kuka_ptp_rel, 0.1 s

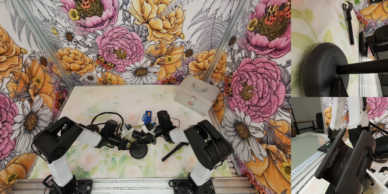R joints 27 100 35 33 -85 -31, 193 -22 145, -38 92 -5, 93 38 -1, 25. L joints -33 110 35 22 59 -13, 196 6 33, -20 -89 -40, -56 -23 80, 0. Camera -68 -61 797, 65 -1 -76, -1 -100 0

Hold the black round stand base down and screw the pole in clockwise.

R: PTP_REL {A1 0.07, A2 -0.03, A3 -0.06, A4 0.15, A5 0.07, A6 0.08}
R: GRIP(20.9)
